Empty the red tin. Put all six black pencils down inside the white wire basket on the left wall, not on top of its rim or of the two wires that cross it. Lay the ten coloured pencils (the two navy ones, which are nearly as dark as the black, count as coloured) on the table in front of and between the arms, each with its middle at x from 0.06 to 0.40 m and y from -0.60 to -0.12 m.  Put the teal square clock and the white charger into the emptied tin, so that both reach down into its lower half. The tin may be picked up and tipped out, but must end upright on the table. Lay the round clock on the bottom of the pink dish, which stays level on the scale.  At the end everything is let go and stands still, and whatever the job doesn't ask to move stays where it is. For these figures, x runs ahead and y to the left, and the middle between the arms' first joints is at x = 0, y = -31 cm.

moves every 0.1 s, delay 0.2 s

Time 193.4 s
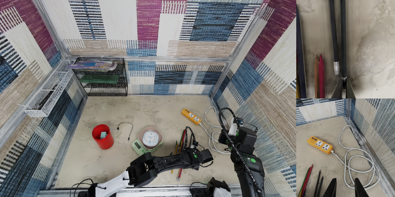C548 R607665334526555579595500469028 L567721311522593530590492457005

L498502500
L498502500
L498502500
L498502500
L498502500
L498502500
L498502500
L498502500
L499502500
L499502500
L499502500
L499502500
hold
L495485497502500500496
L491468494503500499497
L471450489507500497497
L455431482510500495496
L442419485512500493497
L448411493513499489497
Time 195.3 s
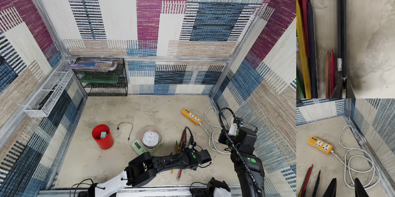C548 R607664334526555579595500469028 L555719310513594532591502458005

L448416502514497488497
L444426508513496491497
L436437510512496495497
L430442512511495497497
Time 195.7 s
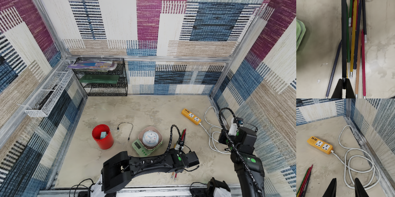C548 R607664334526555579595500469028 L533701307512590541591506460005

L426444512512495498497
L425444510512496499497
L423446510512496500497
L422449509511496501497
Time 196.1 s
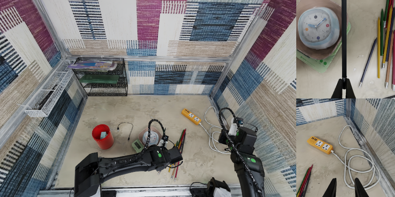C548 R607664334526555579595500469028 L506687312503586550594515469005

L420452509511496502497
L419454508511497503497
L418455507511498504497
L418456506511498505497
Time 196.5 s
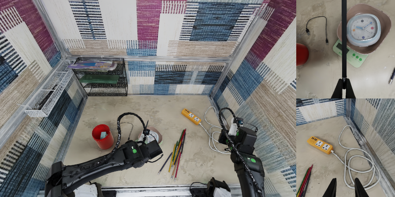C548 R607664334526555579595500469028 L483676315496583556595521477005

L419455505510499507497
L421455503509499508497
L424452501507499511497
L428446500507500512497
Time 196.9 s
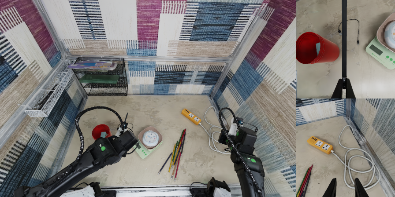C548 R607664334526555579595500469028 L451665319480578559594532489005

L432439499506501513497
L435438496505502514497
L439436494502503517497
L443435494501504519497
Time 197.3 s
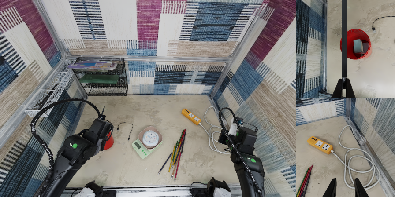C548 R607664334526555579595500469028 L427651319463575555589545500005

L445434494499503521497
L446433495499503522497
L445433495499503523497
L443433496499502524497
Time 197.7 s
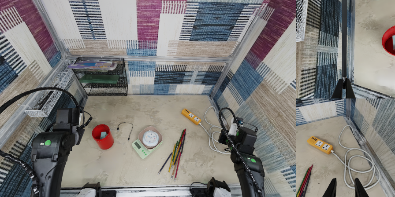C548 R607664334526555579595500469028 L401633317441569543577564503005

L444440498499505522497
L445445504499508520497
L452456510500510517497
L460461515501512516497
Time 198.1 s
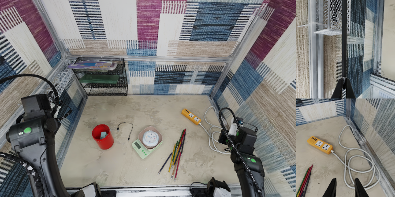C548 R607664334526555579595500469028 L381623314430564530567574499005

L464461512505507517496
L463460510507502517496
L468460508510498517496
L472459506513495517496
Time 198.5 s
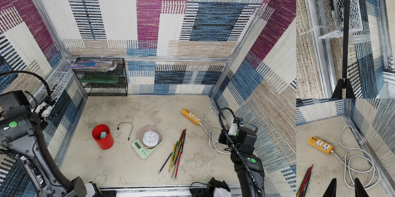C548 R607664334526555579595500469028 L376623316436569535566572480005

L474459506515493518496
L475460506516492517496
L476460507516492517496
L476460506516492517496
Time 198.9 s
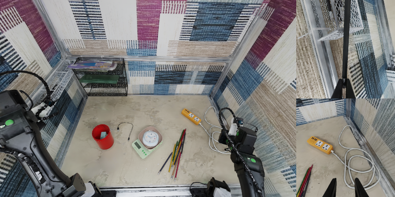C548 R607664334526555579595500469028 L374623316437570534566571475005

L476460506516492517496
L476460506516492517496
L486463505516492517496
L495466504516492517496
L504468503516491516496
L512469501517492515496
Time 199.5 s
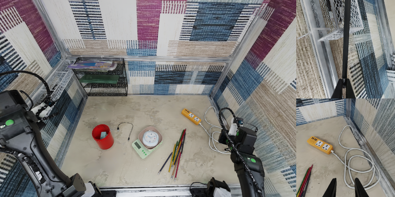C548 R607664334526555579595500469028 L374624317436569534564572475005

L519469498518494513496
L525471494518495511496
L525463495518497510496
L521458495518498508496
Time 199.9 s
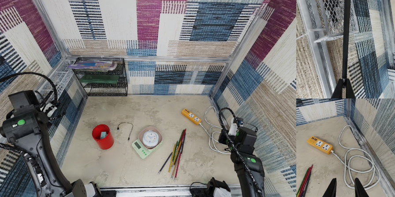C548 R607664334526555579595500469028 L379625318429564530560577478005

L508453496516498506496
L499450497515499505496
L487460499513499504496
L481473498511501503496
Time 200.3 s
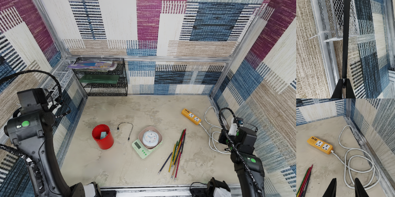C548 R607664334526555579595500469028 L379616318426559531557580484005

L480482500510504503496
L481481504511507504496
L485478510513508506496
L488477514513509507496
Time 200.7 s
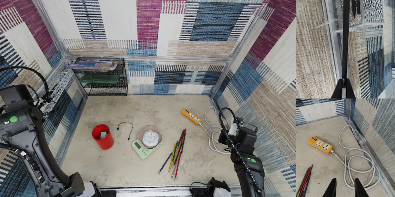C548 R607664334526555579595500469028 L370618314426562525561578486005

L496475515513509507496
L502472513513508508496
L506470511514507508496
L507470510513506508496
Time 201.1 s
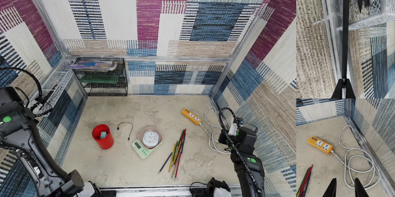C548 R607664334526555579595500469028 L366620316427563526561578485005

L507471509513506508496
L507471508513506508496
L507472506512505508496
L507475503510504507497
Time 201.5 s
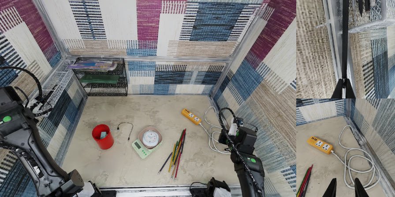C548 R607664334526555579595500469028 L366619317427562530560578486005

L504482503507502505497
L500492503504501502497
L498499504
L498502503
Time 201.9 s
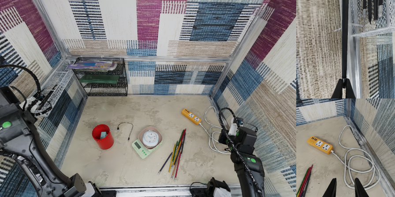C548 R607664334526555579595500469028 L368612317424554537555583492005

L498502502
L498503501
L498503501
hold
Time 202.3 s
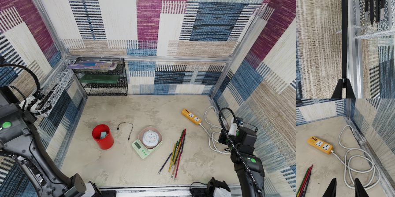C548 R607664334526555579595500469028 L367612318424554538555583492005

hold
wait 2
L501501499493497502497
L500501499486495504497
L500503497478492507497
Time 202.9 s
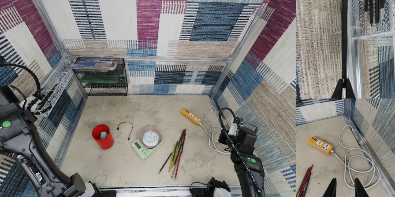C548 R607664334526555579595500469028 L367612318425554537555583491005

L498506490472488508497
L497508487471487509497
L496507486471486509497
L496509498479489507497
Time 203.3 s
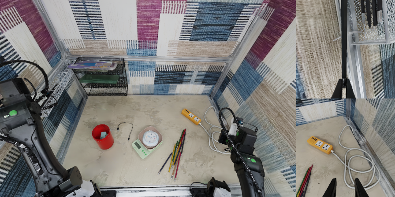C548 R607664334526555579595500469028 L368613323419555522550583475005

L497509510487491505497
L497511520494493503497
L497511524499494501497
L496511525501495500497
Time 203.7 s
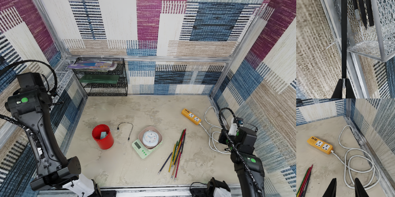C548 R607664334526555579595500469028 L367617331417554512548582468005

L497510525503495500497
L497509524503496501497
L498509523503496501497
L498506521502497503497
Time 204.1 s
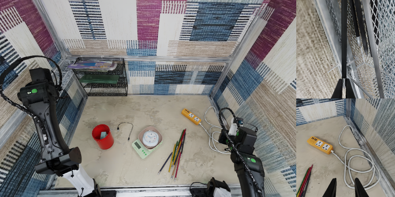C548 R607664334526555579595500469028 L366621341417555514549582471005

L497502521502497505497
L497500518501497506497
L496497516502497507497
L496497508501497506514
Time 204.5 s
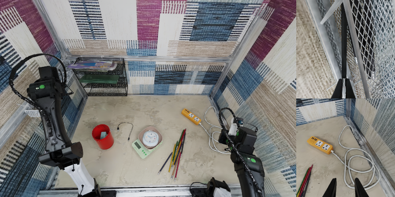C548 R607664334526555579595500469028 L367623349417553515548583472005

L496496502501497505508
L496498498499497504505
L498499496498497503500
L499498494498497503500
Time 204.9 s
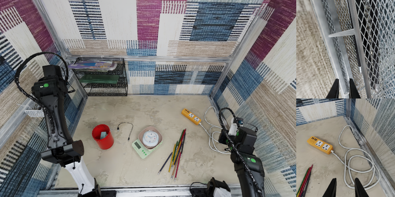C548 R607664334526555579595500469028 L366623352415550516546585474013

L499498494498497502500
L499498495498498502500
L503488492507501502500
L507477490515504503500
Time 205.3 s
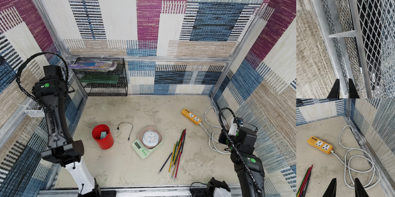C548 R607664334526555579595500469028 L366623352414549514545586474013

L531472480523507497500
L552468474529509492500
L570476472531510485500
L579491471529511479500
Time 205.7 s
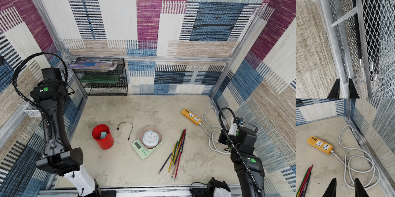C548 R607664334526555579595500469028 L372618346415547523544588484012

L575522472520511474500
L571548474512511470500
L567563476508510469500
L566564478507510468500
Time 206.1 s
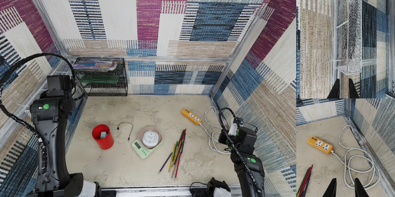C548 R607664334526555579595500469028 L400621335431555548562579498012

L567561478508510469500
L567556478509510469500
L568552481508509470500
L569547485508507471500
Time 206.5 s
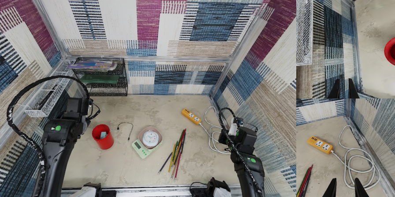C548 R607664334526555579595500469028 L418639327452567556578563491012

L571544489506505473500
L571542489503503474500
L570538491501500477500
L568534492500498479500
